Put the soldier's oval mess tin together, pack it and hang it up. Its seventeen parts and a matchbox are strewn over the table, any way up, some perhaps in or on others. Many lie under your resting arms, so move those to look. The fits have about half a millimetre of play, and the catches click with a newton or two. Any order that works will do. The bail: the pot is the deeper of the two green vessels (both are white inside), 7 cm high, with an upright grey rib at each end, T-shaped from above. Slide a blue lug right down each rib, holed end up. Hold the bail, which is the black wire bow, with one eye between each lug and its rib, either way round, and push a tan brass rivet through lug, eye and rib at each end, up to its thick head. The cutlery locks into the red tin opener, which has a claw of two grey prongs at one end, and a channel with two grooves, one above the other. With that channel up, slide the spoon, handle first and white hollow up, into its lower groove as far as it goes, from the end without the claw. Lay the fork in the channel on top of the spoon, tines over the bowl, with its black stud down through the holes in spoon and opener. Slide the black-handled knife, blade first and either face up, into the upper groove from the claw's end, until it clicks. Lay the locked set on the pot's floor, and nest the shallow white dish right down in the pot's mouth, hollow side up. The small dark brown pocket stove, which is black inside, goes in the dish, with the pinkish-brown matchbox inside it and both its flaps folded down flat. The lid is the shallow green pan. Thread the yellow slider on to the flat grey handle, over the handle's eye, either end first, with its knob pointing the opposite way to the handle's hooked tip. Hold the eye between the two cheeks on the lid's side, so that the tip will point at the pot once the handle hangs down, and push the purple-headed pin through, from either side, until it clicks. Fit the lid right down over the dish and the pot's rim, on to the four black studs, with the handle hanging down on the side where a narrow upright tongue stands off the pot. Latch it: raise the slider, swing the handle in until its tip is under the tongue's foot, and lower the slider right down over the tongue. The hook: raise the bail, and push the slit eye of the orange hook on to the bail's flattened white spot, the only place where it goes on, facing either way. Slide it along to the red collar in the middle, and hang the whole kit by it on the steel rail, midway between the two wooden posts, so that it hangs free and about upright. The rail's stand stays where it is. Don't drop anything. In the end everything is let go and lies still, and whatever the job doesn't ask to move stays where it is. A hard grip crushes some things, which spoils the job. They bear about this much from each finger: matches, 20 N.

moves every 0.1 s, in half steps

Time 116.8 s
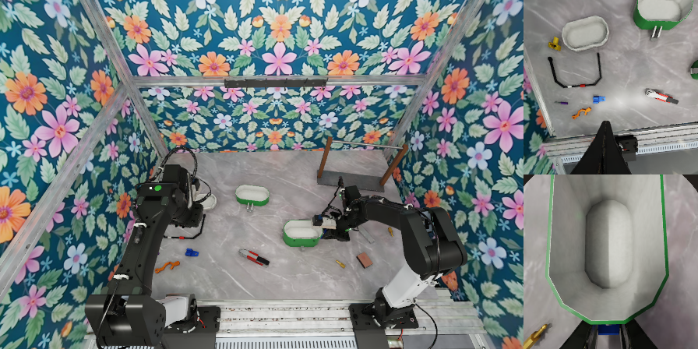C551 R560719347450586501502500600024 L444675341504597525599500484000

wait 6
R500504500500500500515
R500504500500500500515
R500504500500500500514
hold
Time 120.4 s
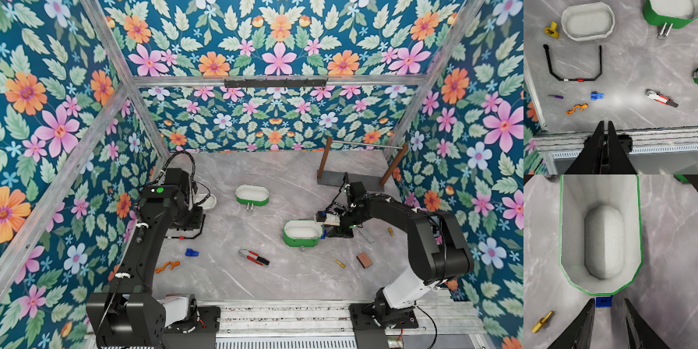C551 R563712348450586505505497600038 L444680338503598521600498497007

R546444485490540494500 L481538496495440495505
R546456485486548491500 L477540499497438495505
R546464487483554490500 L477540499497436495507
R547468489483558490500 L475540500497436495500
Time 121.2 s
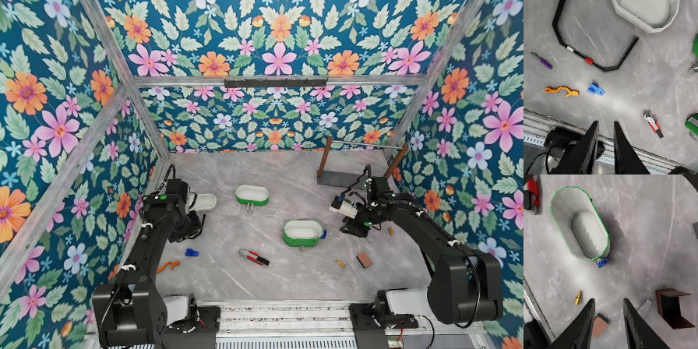C551 R573696345461590519550503587038 L439692335498599514586494551021

R551464496487562489500 L478548495491436496507
R552464496487562487500 L478548493491436496505
R552464496487562487500 L478548495491436496506
R552464496487562489500 L478550493490436494500
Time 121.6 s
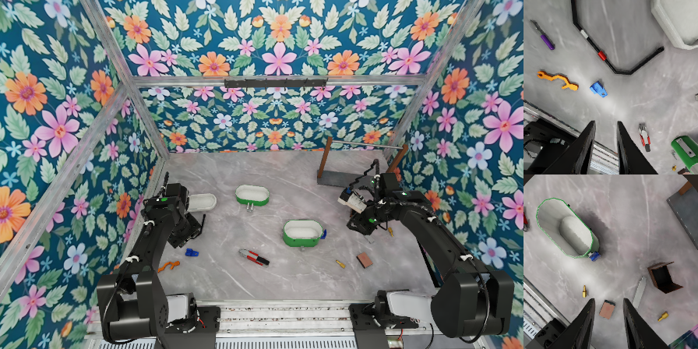C551 R579689345470592525571504570038 L436698334498600509567495574029

R554464494487562489500 L478550493490436494506
R554464494487562489500 L479550490490438494505
R550466494489560488500 L484546491493442496507
R546470495489554488500 L486540491493448496505
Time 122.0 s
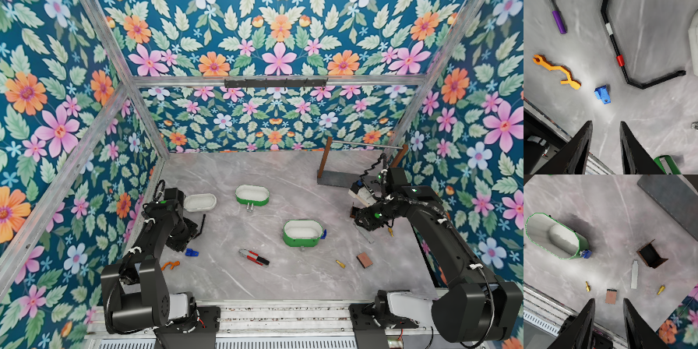C551 R584682344481594527587504549038 L433705333498600505544496590037

R542476496491548490500 L488534493493454496500
R534486498494534491500 L493526496493466496500
R533492499494530491500 L494524493493472496500
R529492501494526493500 L496522493493476496500
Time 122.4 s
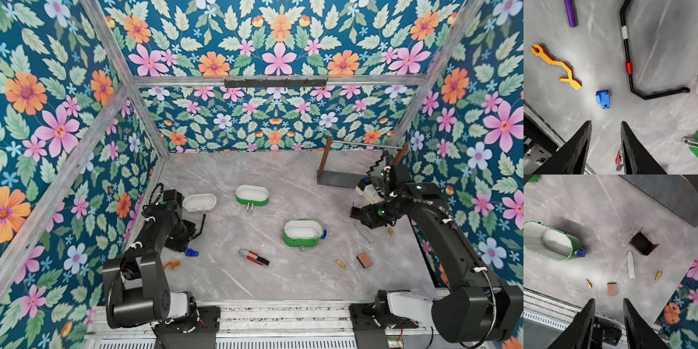C551 R587679343487596526594503535038 L432708333498600504530497595038

R530488505496526493500 L495524489493476496500
R528488506498524492500 L495524489493476496500
R528492506496524493500 L497526486493476496500
R528494506496524491500 L495524489493476496500
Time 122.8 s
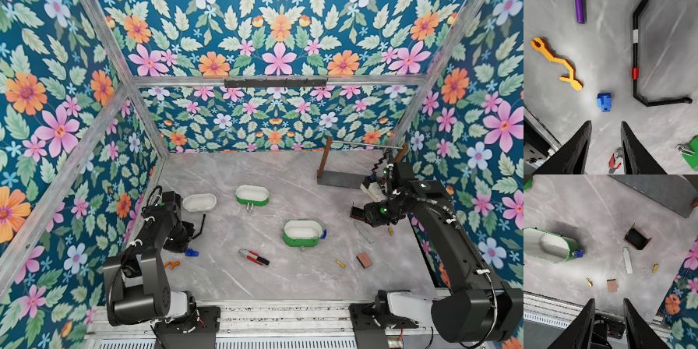C551 R589676342490596526596503527038 L431709332499600503522497598038

R524496507496520493500 L497520488493482496500
R521502510498514492500 L500516490493488497500
R518508508497510495500 L500512490493492497500
R517508510499508494500 L502512489493494497500
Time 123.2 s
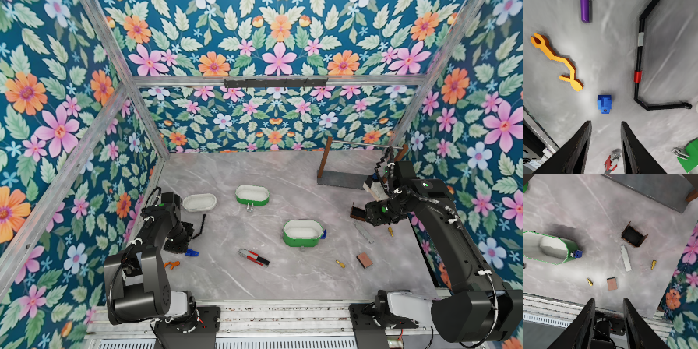C551 R590675342492596526598502522038 L431710332500600503516497599038

R515508511499506494500 L502512489493494497500
R515508513499506494500 L502512489493494497500
R513506511499506496500 L502510489493496497500
R509502510 L501506494
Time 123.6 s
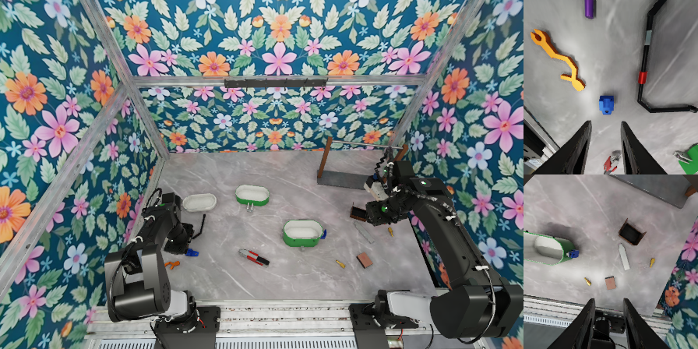C551 R592676342494597523598501520038 L431712332500600500514500599038

R504498509 L499502496
R502496508
R499498506
R499498502
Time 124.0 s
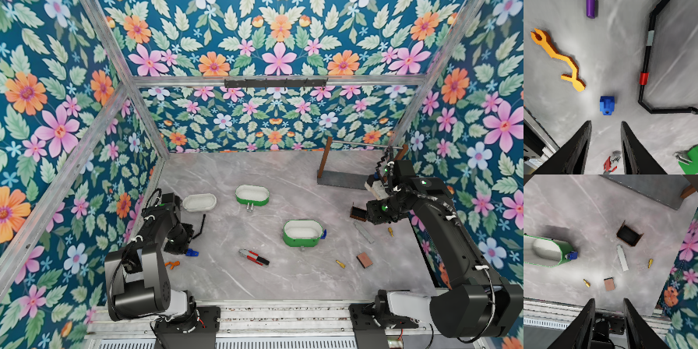C551 R592676343495597525598500519038 L431712331501600500514500599038

hold
hold
hold
hold
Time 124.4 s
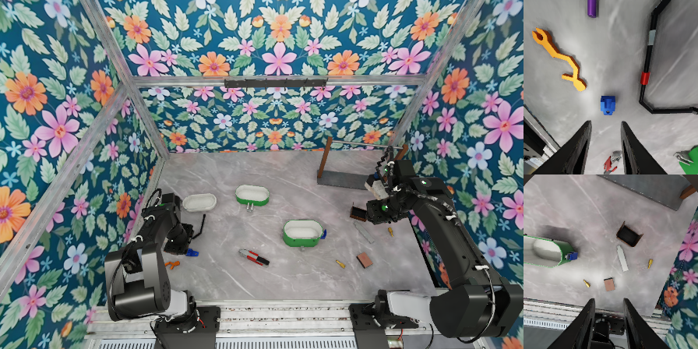C551 R592676343495597525598500519038 L431712331501600499514500599038

hold
L500516502
L502530501
L503534503
L501532506
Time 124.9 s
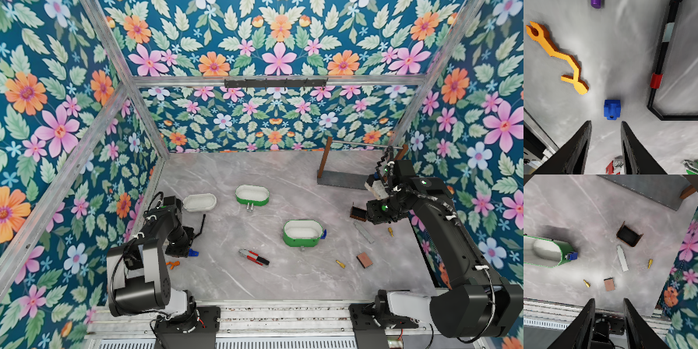C551 R592676343495597525598500519038 L431716329502600496514503599038

L499526515507500503500
L499524515507500503500
L501520512507500503500
L501520512506500501500
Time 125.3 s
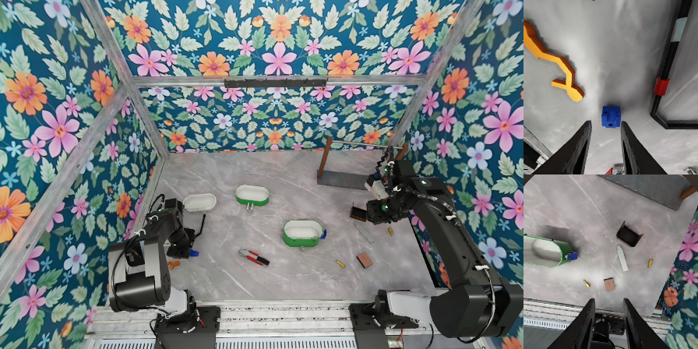C551 R592676343495597525598500519038 L431719330501600497513503599038

L500520510
L500520510
L500516510
L500508510
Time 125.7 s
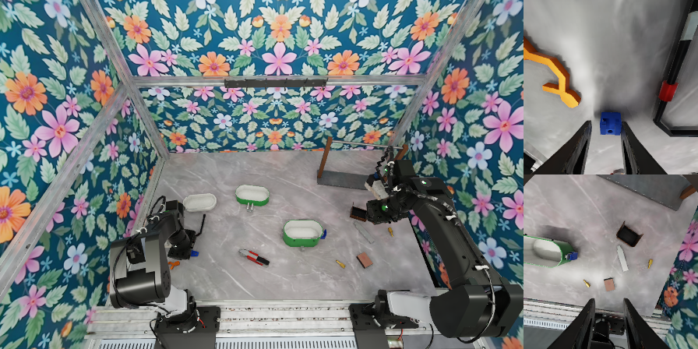C551 R592676343495597525598500519038 L431722330501600498513502599038

L500504510
L500504508
L501504506
L501502506
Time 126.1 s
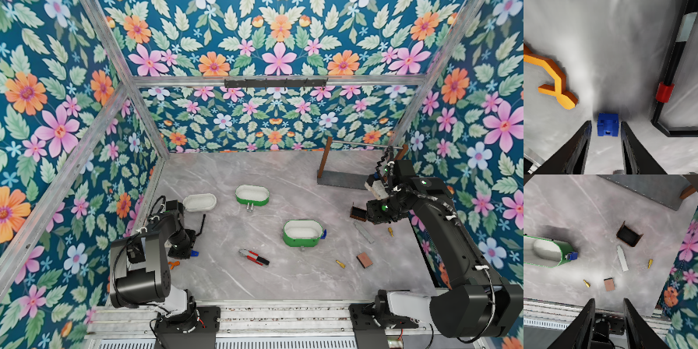C551 R592676343495597525598500519038 L431722331501600499513501599038

L501502504
hold
hold
hold
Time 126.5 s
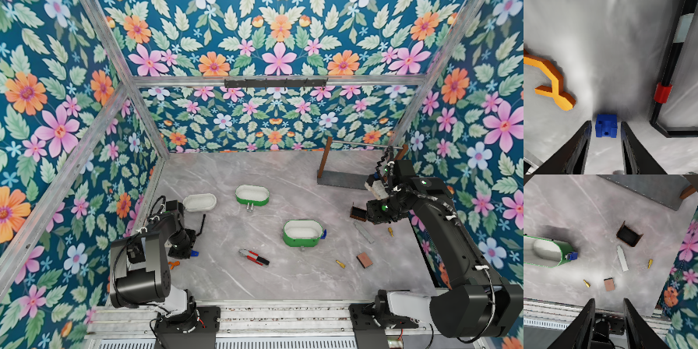C551 R592676343495597525598500519038 L431722331501600500513500599038

L502500500500500500462
L502500500500500500462
L500500500500500500478
L500500498500500500477
L500500498500500500477
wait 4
R486500495508488490500 L504472499
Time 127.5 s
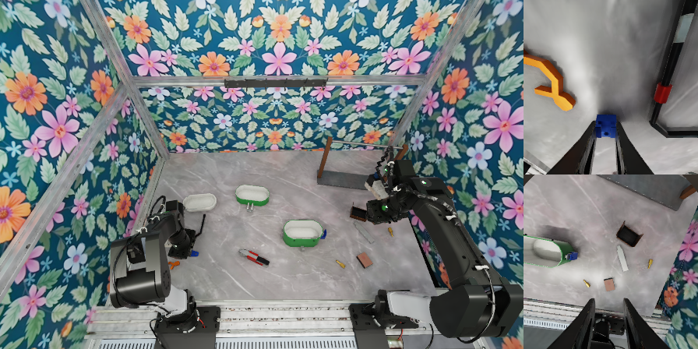C551 R592676343495597525598500519038 L431722331501600500513500599024

R473500490516476480500 L508444500500502500490
R468500485521470477500 L533432502501512496490
R474502486523472476500 L558428511506522492490
R484502493521478477500 L574440509506526490490
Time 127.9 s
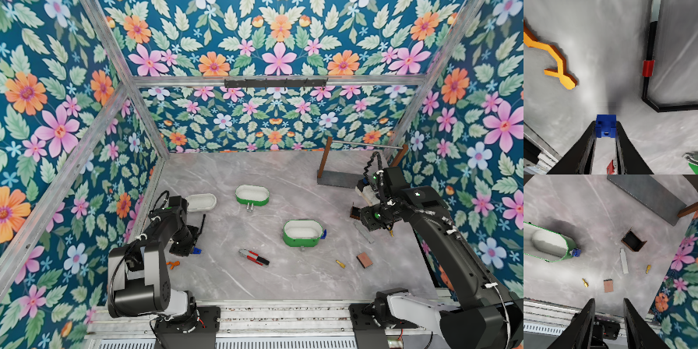C551 R586675340500594533594489532038 L436715331503600501521499598024

R485504497521476477500 L581450502506526488490
R483504498521476477500 L583452505505526486490
R483502496521476477500 L582450510507526486490
R483500496523476476496 L583448513509526486490
